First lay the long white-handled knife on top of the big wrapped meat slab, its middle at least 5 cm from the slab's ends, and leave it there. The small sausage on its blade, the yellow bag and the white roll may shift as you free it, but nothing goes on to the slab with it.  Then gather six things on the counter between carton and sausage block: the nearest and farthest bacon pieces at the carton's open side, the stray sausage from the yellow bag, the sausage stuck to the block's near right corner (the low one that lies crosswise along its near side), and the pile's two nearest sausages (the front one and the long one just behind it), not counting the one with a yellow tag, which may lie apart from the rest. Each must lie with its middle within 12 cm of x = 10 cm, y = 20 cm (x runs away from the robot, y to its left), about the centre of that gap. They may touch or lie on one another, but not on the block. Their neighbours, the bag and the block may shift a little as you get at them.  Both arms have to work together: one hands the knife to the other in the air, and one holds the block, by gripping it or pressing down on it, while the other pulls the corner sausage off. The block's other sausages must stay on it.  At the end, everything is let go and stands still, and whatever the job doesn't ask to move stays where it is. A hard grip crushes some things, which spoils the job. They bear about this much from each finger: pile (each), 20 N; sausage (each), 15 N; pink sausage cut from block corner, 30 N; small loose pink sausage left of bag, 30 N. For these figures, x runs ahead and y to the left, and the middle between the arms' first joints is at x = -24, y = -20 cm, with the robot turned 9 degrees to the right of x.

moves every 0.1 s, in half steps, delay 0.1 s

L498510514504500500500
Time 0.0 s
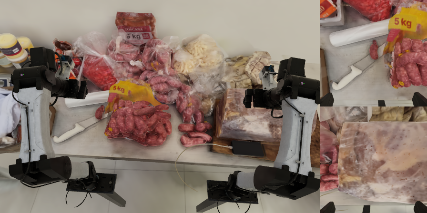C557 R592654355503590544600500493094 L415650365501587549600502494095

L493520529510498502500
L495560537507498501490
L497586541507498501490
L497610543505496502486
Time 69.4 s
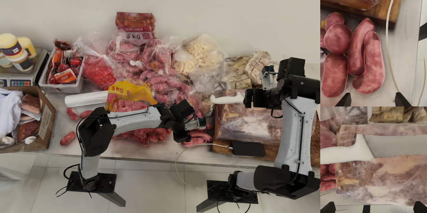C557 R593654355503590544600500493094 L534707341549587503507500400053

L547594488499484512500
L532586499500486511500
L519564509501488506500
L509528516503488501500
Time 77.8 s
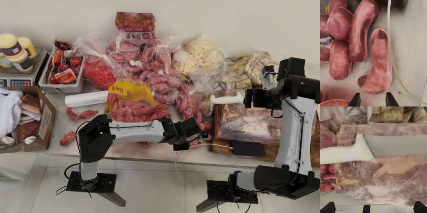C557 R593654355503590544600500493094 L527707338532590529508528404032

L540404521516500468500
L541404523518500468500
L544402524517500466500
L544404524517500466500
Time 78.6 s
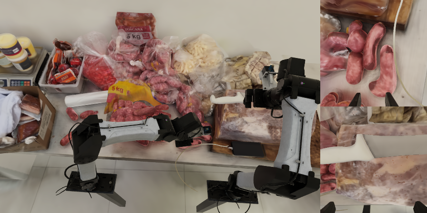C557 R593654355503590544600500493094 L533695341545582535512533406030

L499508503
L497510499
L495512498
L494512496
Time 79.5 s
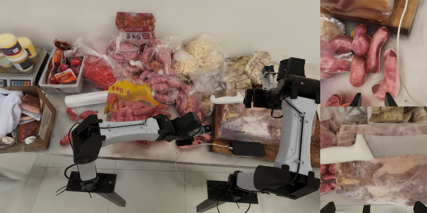C557 R593654355503590544600500493094 L533695341545582535512534407029

L497506499
L499512492492502501500
L501518487485502500500
L495532485476502500508
L490546483467500500500
L487560482461500502514
L488566479457500502508
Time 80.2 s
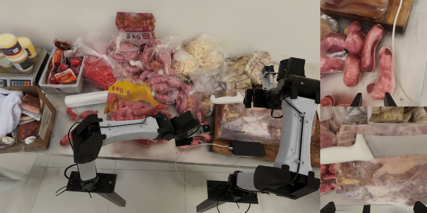C557 R593654355503590544600500493094 L531699340546585527512524404033

L491568480459500501516
L486568480460498503511
L493554484468498501513
L498540486474498501506
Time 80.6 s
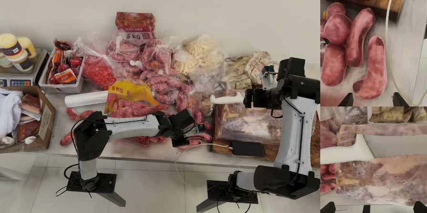C557 R593654355503590544600500493094 L528708339543589513513508401051

L503526488482500499500
L504518489487500499500
L503514492491500500500
L504514494491498500500
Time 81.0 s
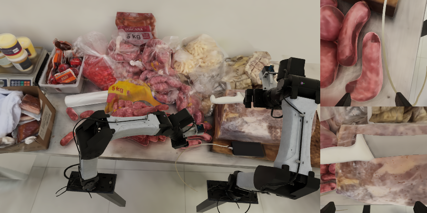C557 R593654355503590544600500493094 L528709338544589508512503401054

L502514495492498501500
L503514497494498501500
L501512497
L502506499
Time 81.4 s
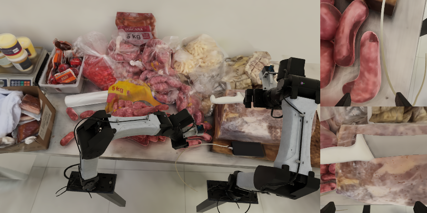C557 R593654355503590544600500493094 L528711338543590506513501401054

hold
hold
hold
hold
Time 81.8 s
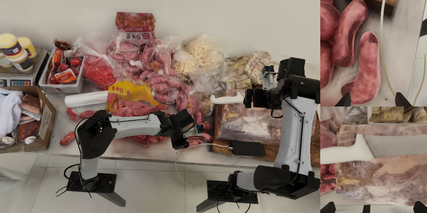C557 R593654355503590544600500493094 L528711338544590506513500401054

L510510502501502497500
L520520506
L529544507
L536560506
L537558505
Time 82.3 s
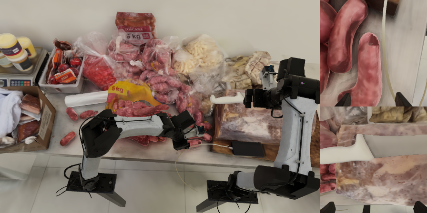C557 R593654355503590544600500493094 L531720339543590505513500401054

L538550502503502497500
L530532499
L522526495
L511514491
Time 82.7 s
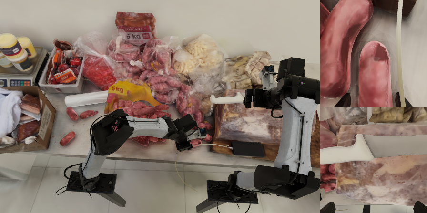C557 R593654355503590544600500493094 L535725341545589507514501401054

L506508489
L503506488498504505500
L502506486498504505500
L502506486498504505500
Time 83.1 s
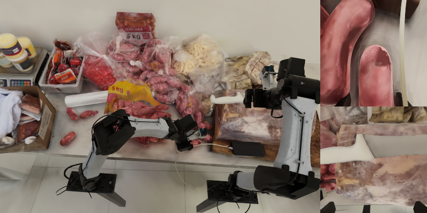C557 R593654355503590544600500493094 L535725341546589507514501401054

L502504486498504505500
L501504487498504505495
L498502490497502503495
L498500495499500503495
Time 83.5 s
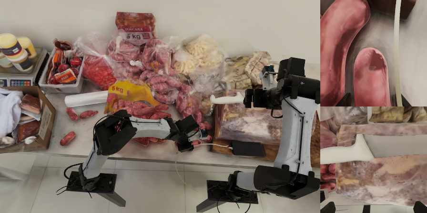C557 R593654355503590544600500493094 L536726339544590506513500401050

L497498499500500500495
L497498499500500500495
L500498500500500500495
L500498500500500500495
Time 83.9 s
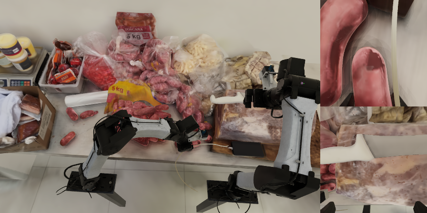C557 R593654355503590544600500493094 L535726339543590505513500401044

L500498500500500500495
L503498501500500500495
L503498501500500500495
L503498501500500500495
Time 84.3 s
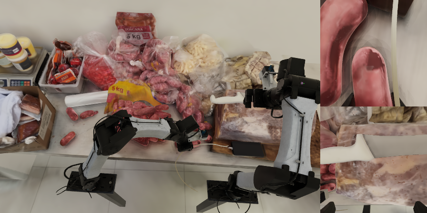C557 R593654355503590544600500493094 L535726339543590505513500401042

L492492497498500501508
L481486493497500503500
L471450493
L461414491
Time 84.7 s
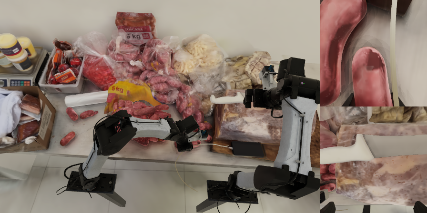C557 R593654355503590544600500493094 L533726338540592503512498401042

L466364498499500494500
L485322511505500482500
L504328518509500476500
L508354523509500476500
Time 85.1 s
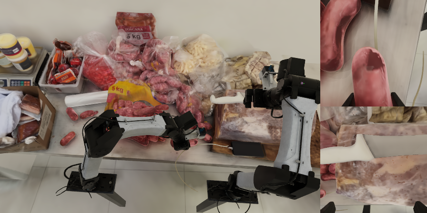C557 R593654355503590544600500493094 L531708336542591503512498401042

L499412518507500486500
L493454514505500491500
L495468513504500494500
L500466515507500490500
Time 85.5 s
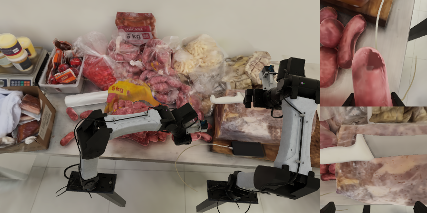C557 R593654355503590544600500493094 L530701337544590503512497401042

L503466516506500489500
L506464517508500488500
L507464515508500488500
L509470509506500489500
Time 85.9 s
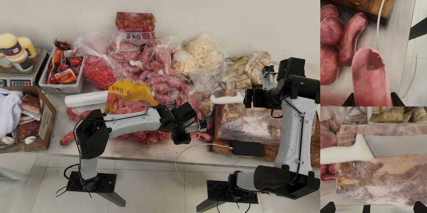C557 R593654355503590544600500493094 L530699338546589505512499401042

L509480505505500491500
L506494504
L503504501
L500508500
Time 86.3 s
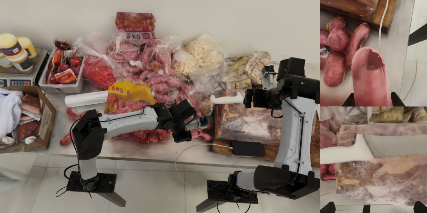C557 R593654355503590544600500493094 L531696339549587506512500401042

L497508499
L497508499
L497508499
L497508499
L497508499
L497508499
L497506499
